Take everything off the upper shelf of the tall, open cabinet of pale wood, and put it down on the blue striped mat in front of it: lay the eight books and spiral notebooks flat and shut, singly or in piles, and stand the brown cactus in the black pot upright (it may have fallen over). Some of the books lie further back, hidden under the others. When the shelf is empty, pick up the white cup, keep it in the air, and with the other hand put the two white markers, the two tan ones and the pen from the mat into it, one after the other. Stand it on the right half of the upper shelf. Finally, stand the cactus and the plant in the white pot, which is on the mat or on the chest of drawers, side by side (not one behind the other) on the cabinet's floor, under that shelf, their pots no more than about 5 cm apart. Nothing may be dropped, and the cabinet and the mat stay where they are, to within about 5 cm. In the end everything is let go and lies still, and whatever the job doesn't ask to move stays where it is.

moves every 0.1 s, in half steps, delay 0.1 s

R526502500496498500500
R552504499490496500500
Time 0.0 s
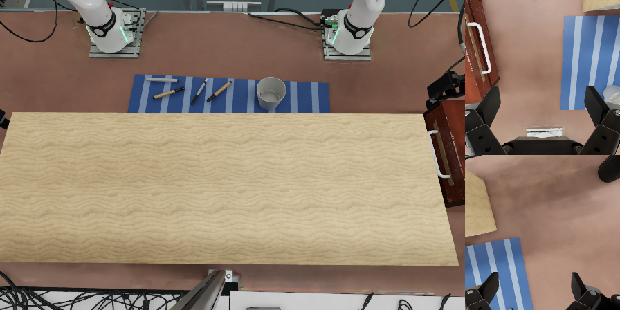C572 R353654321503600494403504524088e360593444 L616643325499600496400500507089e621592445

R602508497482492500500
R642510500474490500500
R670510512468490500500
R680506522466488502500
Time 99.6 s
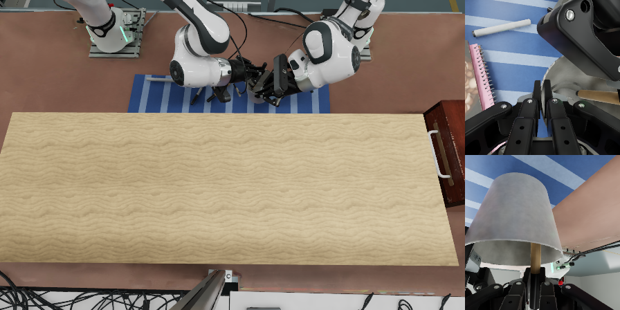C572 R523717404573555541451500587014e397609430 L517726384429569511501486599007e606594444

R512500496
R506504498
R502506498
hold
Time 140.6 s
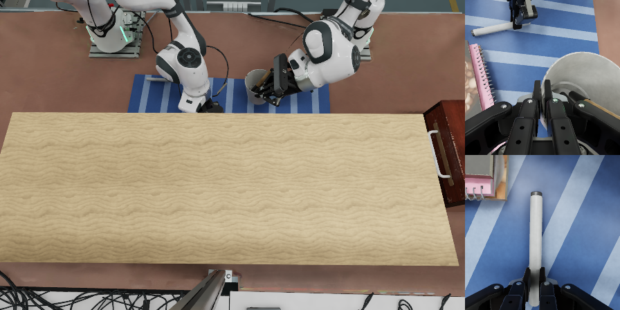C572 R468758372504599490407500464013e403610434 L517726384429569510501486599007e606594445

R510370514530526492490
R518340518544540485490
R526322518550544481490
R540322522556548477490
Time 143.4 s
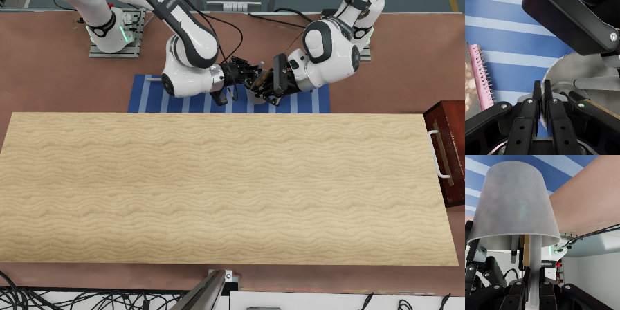C572 R520713403578543546450498587013e397609430 L517726384429569511501486599006e606594445

R526514480500504492490
R524514482500504494490
R520512488
R514508496
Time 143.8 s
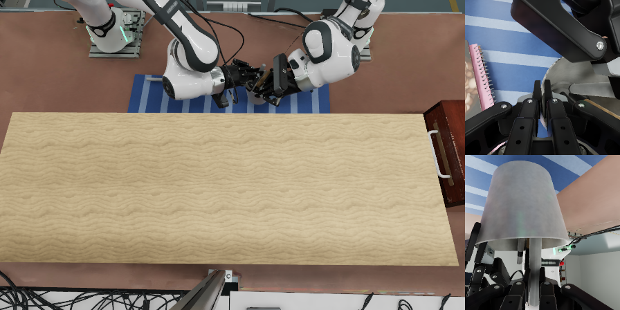C572 R521714400580541544452499588013e398610429 L517726384429570510501487599006e606594445

R508502502
R502498506
R498496506
R496496504
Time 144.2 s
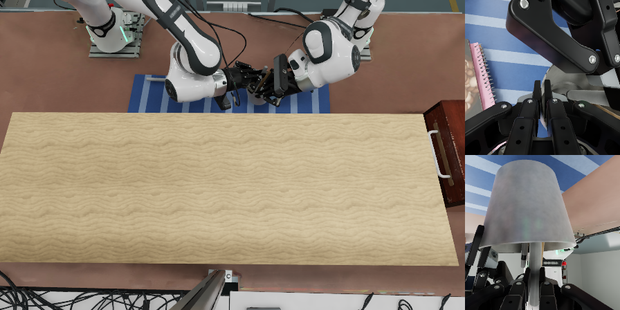C572 R523715400580540544452500588013e399612428 L518726384429570510501487599006e606594444

R494496502
R494496500
R494496502
R494496502
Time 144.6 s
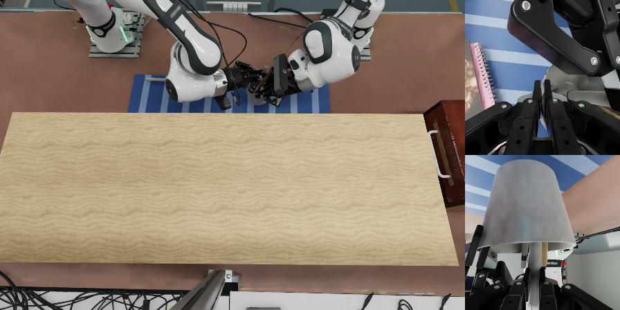C572 R523715400580541544452500588013e399612428 L518726384429570510501487599006e606594444

R496496502
R496496502
R496496502500500500522
R496496502500500500522
R496496504500500500522
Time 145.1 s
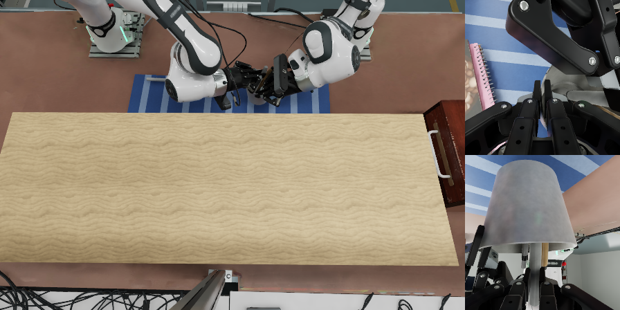C572 R523715400580541544452500588017e399612428 L518726384429570510501486599006e606594444

R496496504500500500514
R496496502
R496496500
hold
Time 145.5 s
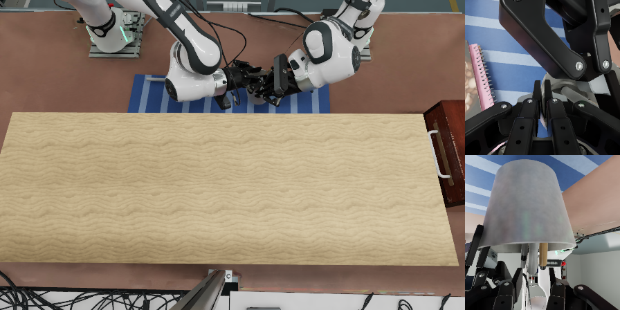C572 R523715400580541544452500588035e399611428 L517726384429569511501486599006e606594444

hold
hold
hold
hold
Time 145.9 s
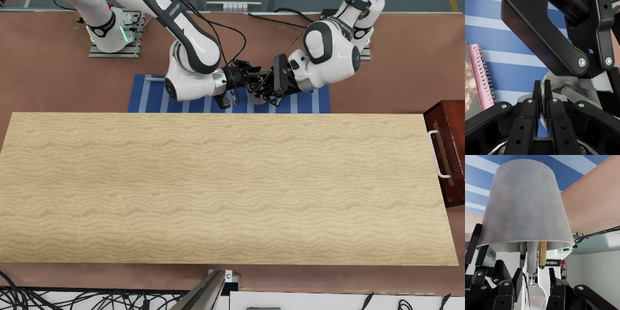C572 R523715400580541544452500588035e399611429 L517726384429569511501486599006e606594444

hold
R490482492
R478462486
R448454487500500512500
R420452493502500524500
R384486517507500552500
R358516538507500574500
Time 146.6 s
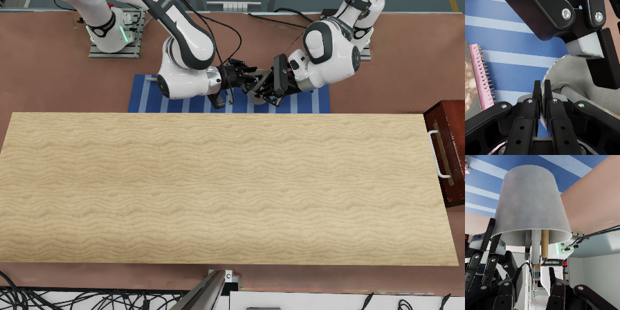C572 R517710397578546543453497588035e395607432 L517726384429569511501486599006e606594444

R343544552505504588500
R337560554501508594500
R337568554493512592500
R337570552485516588500
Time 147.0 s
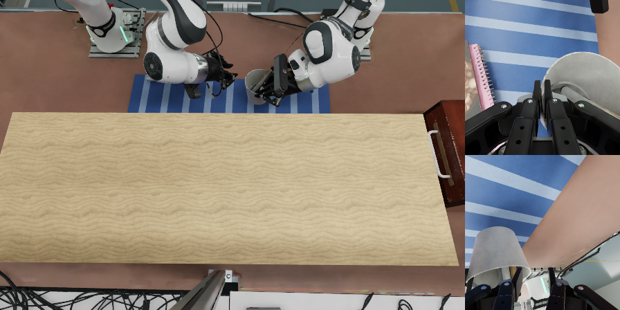C572 R493716403553572545460474588035e388599441 L517726384429569511501486599006e606594444

R337570548477520580500
R335568546471522574500
R333564546467522564500
R332560544463522558500
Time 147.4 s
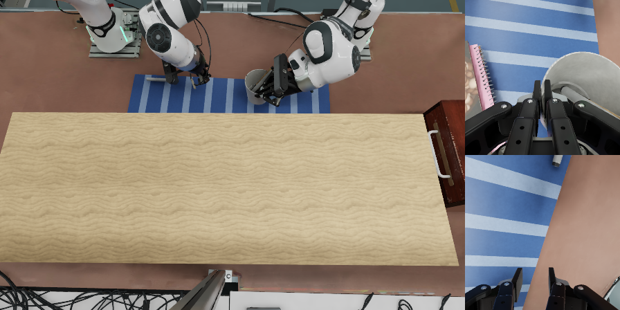C572 R468728411521592534482469593035e383594450 L517726384429569511501486599006e606594444

R334558542461522546500
R336556540456522539500
R348556540456518531500
R358556540458516524500
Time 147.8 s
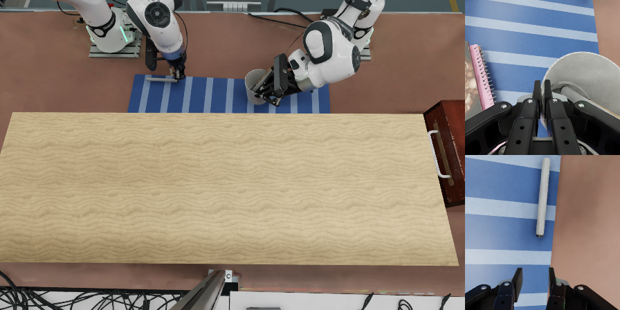C572 R442739417498599516500484599035e376591458 L517726384429569511501486599006e606594444

R408556527470510514500
R452558511480504506500
R490538494488500500500
R510522484494500498500
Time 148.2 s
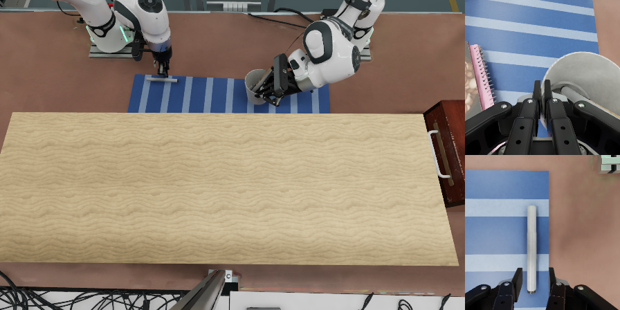C572 R426748424489599503507498600035e373589462 L517726384429569510501486599006e606594444

R520514484
R524512486
R524512488
R524512488
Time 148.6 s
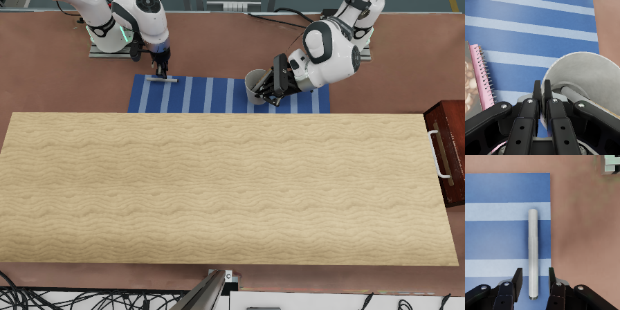C572 R425749423489599502508499600035e374590461 L517726384429569510501487599006e606594444

R520510490
R516510492
R510506494
R506502496
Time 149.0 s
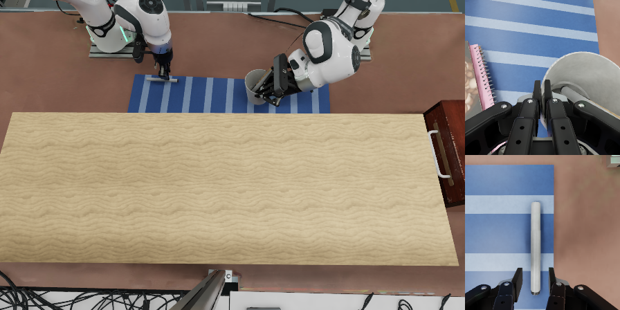C572 R427750422490599501507500600035e376590459 L517726384429569510501487599006e606594444

hold
R498496500
R496494502
R496496502
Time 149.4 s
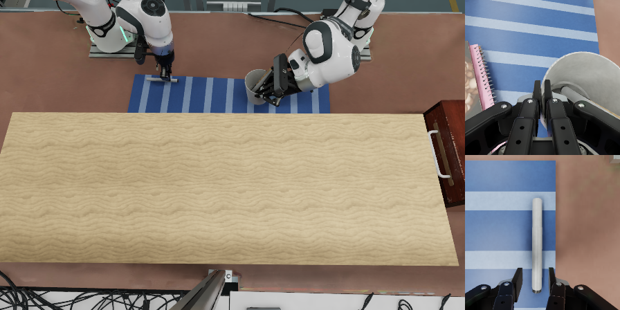C572 R428751421490599501507499600035e377591457 L517726384429569510501486599006e606594444

R496496502
R496496502
R496496502
R496496502
R496496502
R496508502
R498522502
R500534502
R502546502
R502548500
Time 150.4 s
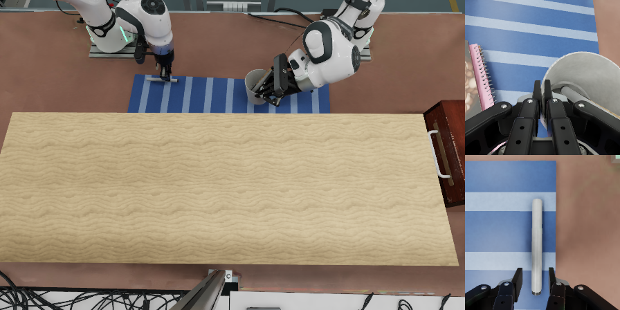C572 R428752422490599500506501600035e378591457 L517726384429569510501486599006e606594444

R504546500
R504536496
R504526492
R506518490
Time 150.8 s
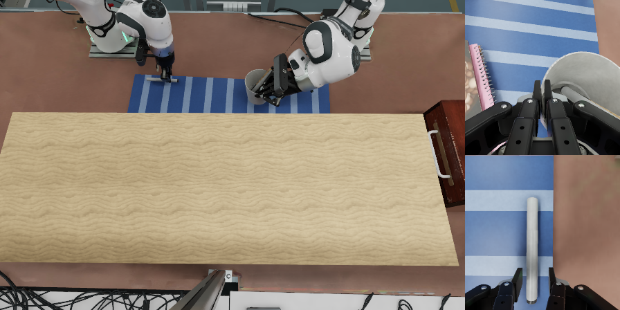C572 R427756423490599500506501600035e381592453 L517726384429569510501486599006e606594444

R508514490
R508514490
R506514490
R506514492
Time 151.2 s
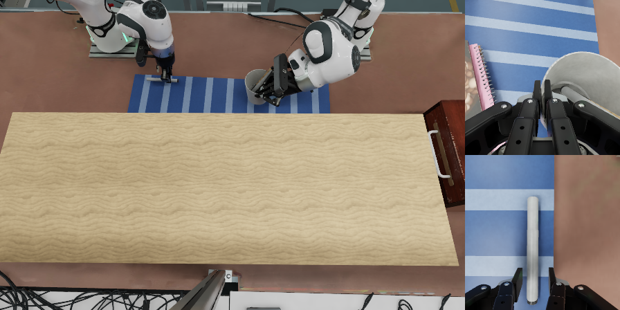C572 R427757423490599500506500600035e381593452 L517726384429569510501486599006e606594444

R504512496
R504508500
R502504502
hold
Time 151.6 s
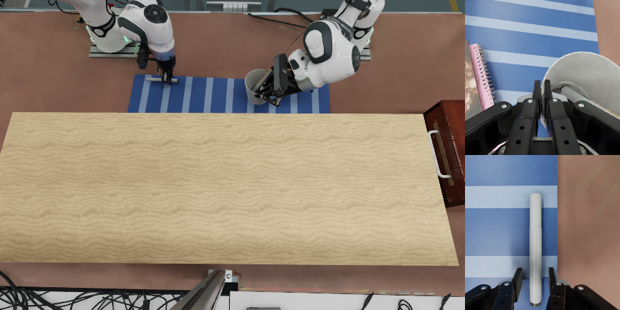C572 R428759422490599501507499600035e383594450 L517726384429569510501486599006e606594444

R500496502
R500494500
R500494500
R500494502
R500494502
R500494502
R498494500
R498494500
R498494500
R498494500
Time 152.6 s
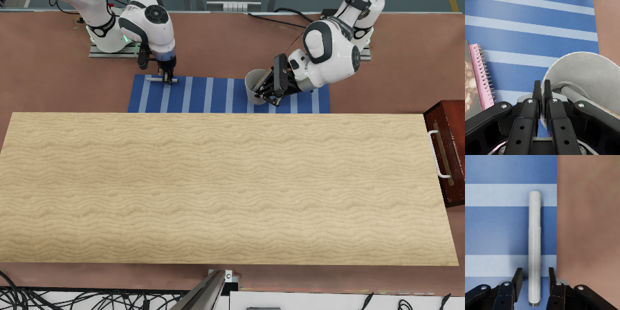C572 R428759422490599501507499600035e384594450 L517726384429569510501486599006e606594444

R498494500498500500464
R498494500498500500464
R498494500498500500465
R496496500498500500480
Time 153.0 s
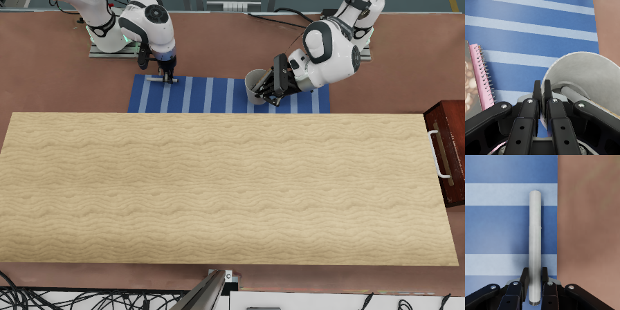C572 R429759422490599501506500600016e384594450 L517726384429569510501486599006e606594445

R494498502500500502487
R494500502500500502487
R494500502500500502487
R496500502
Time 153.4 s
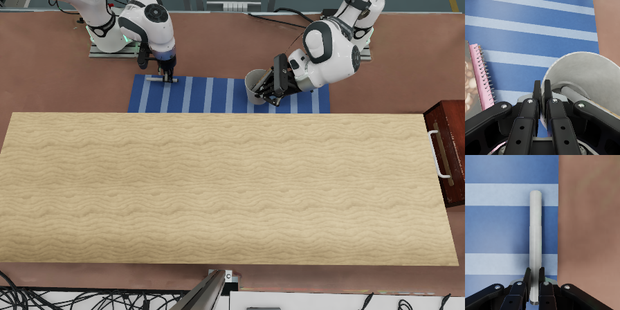C572 R428758422490599501506500600012e383594450 L517726384429569510501486599006e606594445

hold
hold
hold
hold
hold
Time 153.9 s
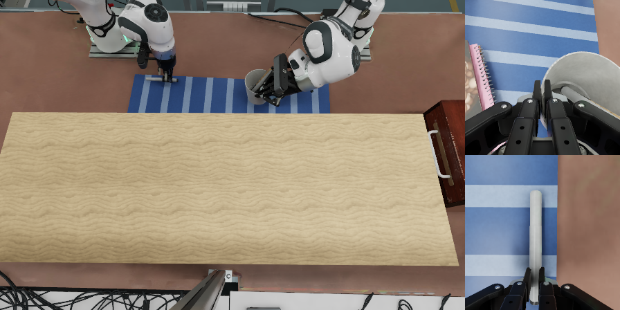C572 R428758422489599501506500600012e383594450 L517726384429569510501486599006e606594445

hold
hold
hold
R504476500
R506452498500500498490
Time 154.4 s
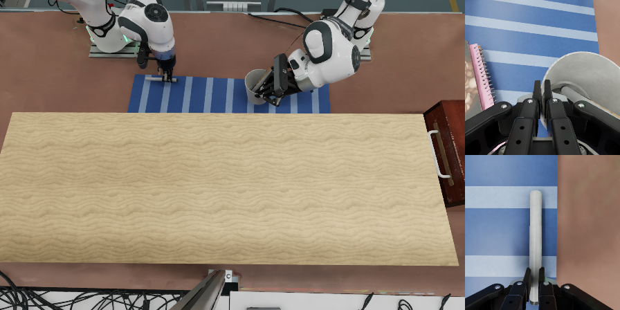C572 R428758422489599501506500600012e382593451 L517726384429569510501486599006e606594445

R542418494500496482490
R574392489498490468490
R600374485497486454490
R610368485495484450490
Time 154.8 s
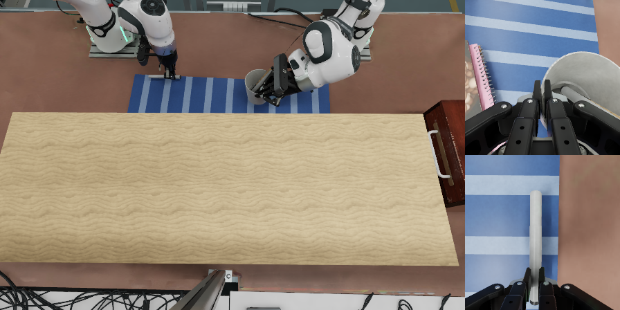C572 R435748420498600500505500600012e376591458 L517726384429569510501486599006e606594445

R618370483495482446490
R622374479495482444490
R630380471495482440490
R638386464493484440490
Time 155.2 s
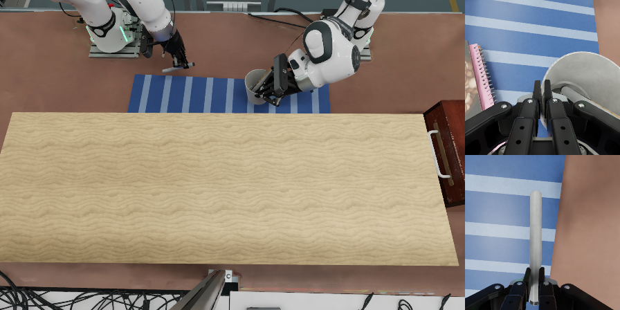C572 R453728419525597501497500600012e365588468 L517726384429569510501486599006e606594445

R644394458491484438490
R647400454491486438490
R653408448489486438490
R657414440489486438490
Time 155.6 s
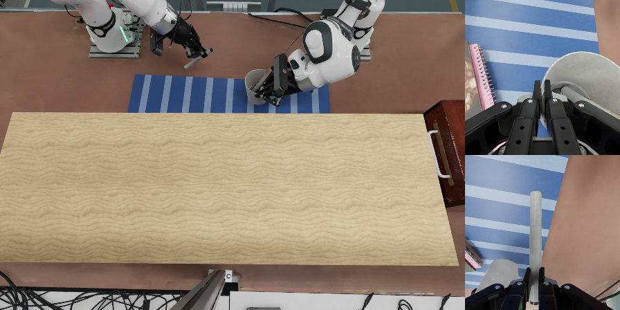C572 R473709417557582504488503599012e361588467 L517726384429569510501486599006e606594445

R665430436489484438490
R671446430489486438490
R677466424489486438490
R679482422487488440490
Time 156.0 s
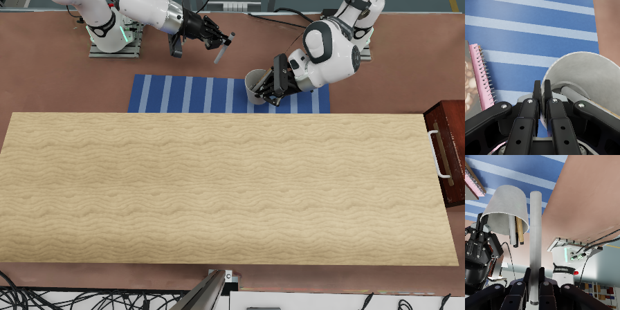C572 R496691415583555510481511598012e366589463 L517726384429569510501486599006e606594445

R659514420487492448490
R637542416489494456490
R589586421492500476490
R551616425492504490490
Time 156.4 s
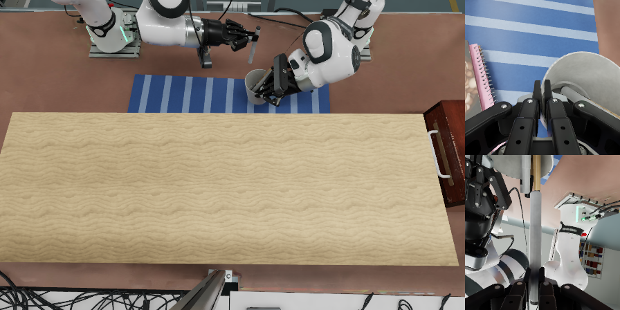C572 R517683411595527517477519595012e382592457 L517726384429569510501486599006e606594445

R523634430494508498490
R507634438494508502490
R501634440494508502490
R497634440494510504490
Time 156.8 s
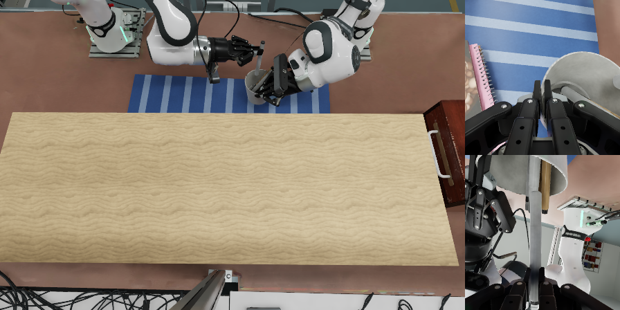C572 R520695407595524518477521595012e393597451 L517726384429569510501486599006e606594445

R497630440496510504490
R497626442496510504490
R501602448496508504490
R503582454494508502490
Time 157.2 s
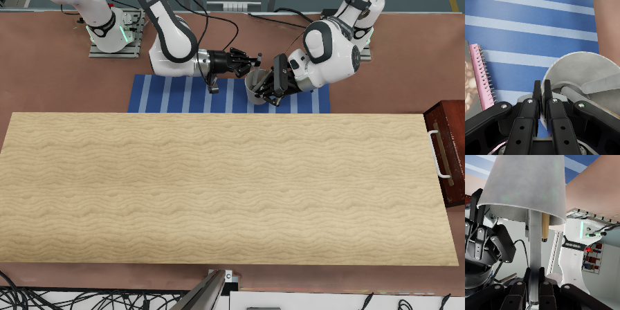C572 R519707404595524518477521595012e399601448 L517726384429569510501486599006e606594445

R506564458494508502490
R504554462496508502490
R502552462496510504490
R500554464496510504490
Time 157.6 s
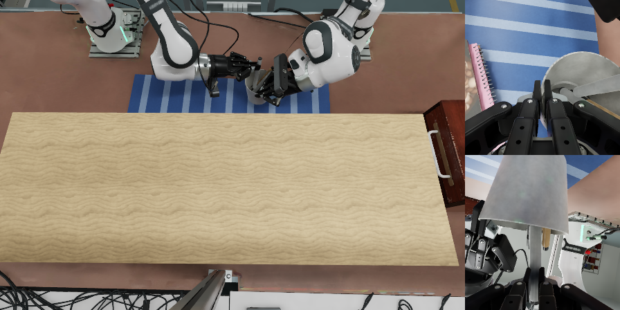C572 R519709403596524518477522595012e402603446 L518726384429570511501486599006e606594445

R500554468496508504490
R500548480498504506490
R502536490
R502518498
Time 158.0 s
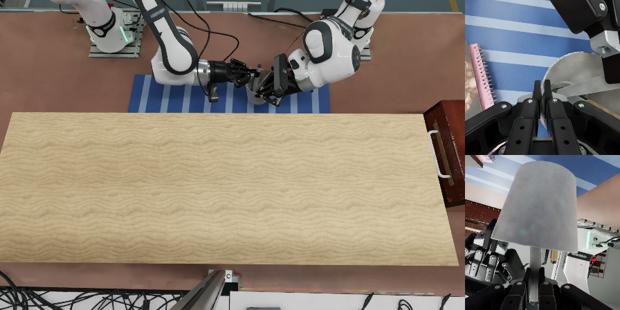C572 R519714399596525514480523595012e404606444 L518726384429570510501486599006e606594445

hold
R498492502
R496490502
R496490502
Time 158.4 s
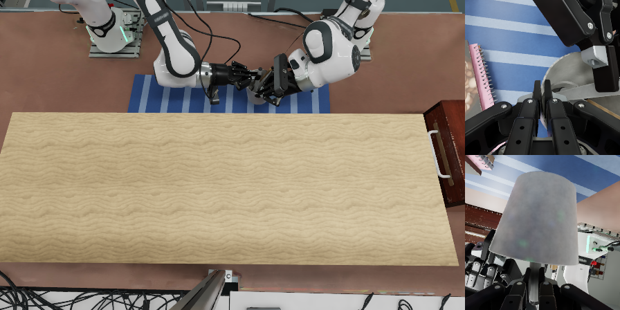C572 R520717398596526514480523595012e406607443 L518726384429570510501486599006e606594445

R494490504
R494490504
R494490504
R494492506
R494494506
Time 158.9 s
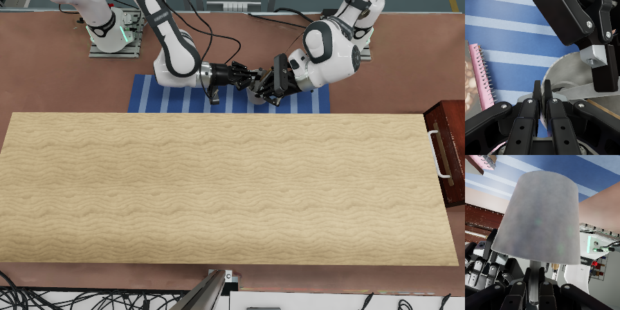C572 R520716398596526514480523595012e405607443 L518726384429570510501486599006e606594445

R494496508
R494500506
R496500506
R498502504
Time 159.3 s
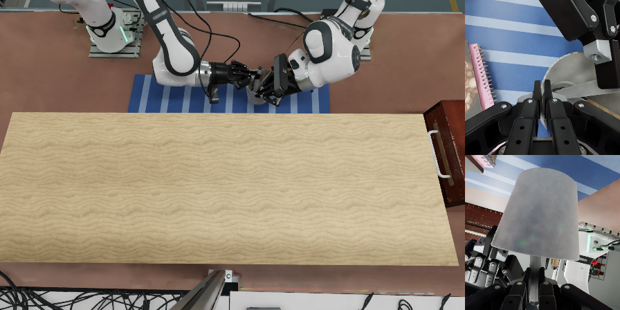C572 R519716398596526514480523595012e405606444 L518726384429570510501486599006e606594445

hold
hold
hold
hold
R502500500500500500523
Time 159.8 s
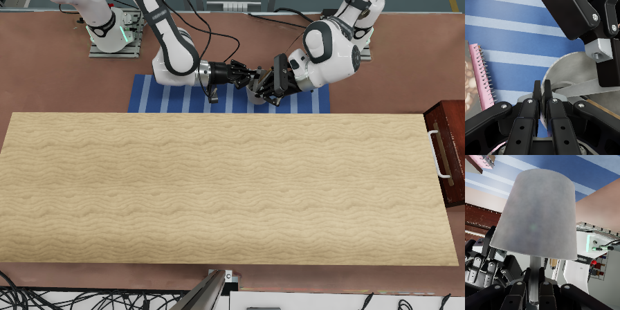C572 R519716399596526514480523595012e404606444 L518726384429570510501486599006e606594445

R502500500500500500523
R502500500500500500523
R502500500500500500514
hold
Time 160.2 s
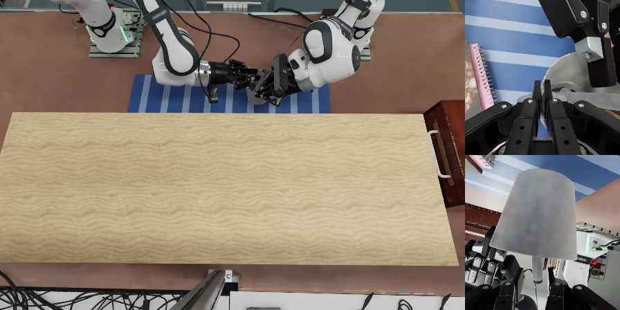C572 R519716399596526514480523595034e404606444 L518726384429570510501486599006e606594445

hold
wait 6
R486482496
R472464492
R446456483494496512500
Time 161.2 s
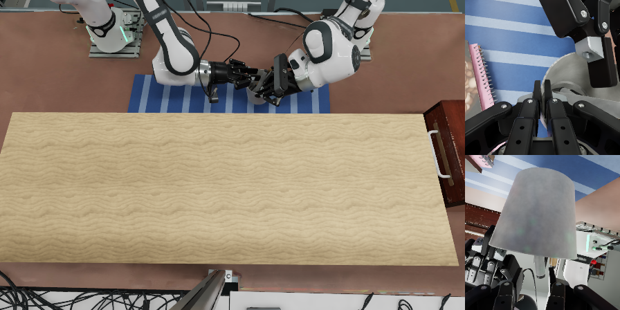C572 R519715399596526514480523595035e404605444 L518726384429570510501486599006e606594445

R422454475486490524500
R406472459475482546509
R399488449467476560509
R401504443461474572514
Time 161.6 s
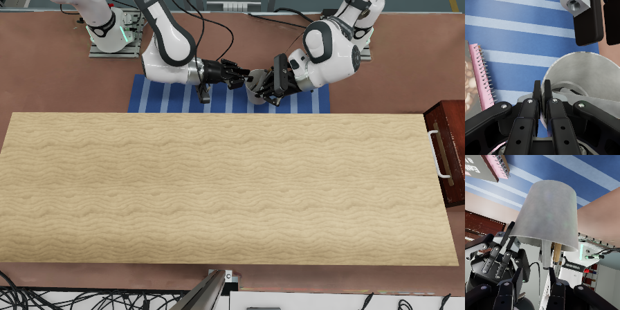C572 R510711394589542517471526592039e397601446 L518726384429570510501486599006e606594445

R409514439457472577506
R417524437455470579511
R423530439457470577506
R445530453469476554506
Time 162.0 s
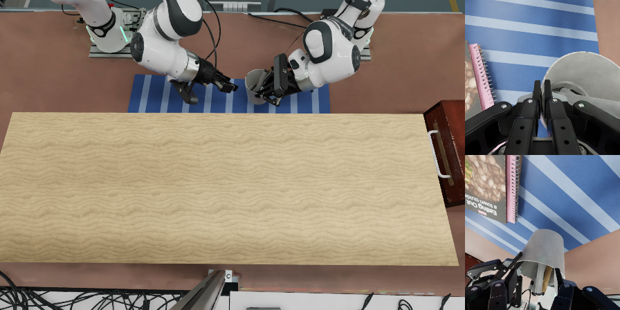C572 R495711384563577515447528580052e390596450 L518726384429570510501486599006e606594445

R441532449469476556507 L500480484
R427536441467474566506 L500458470500496500494
R419542431459472574511 L499418442500490502494
R423546429457470577505 L501384420500486502494
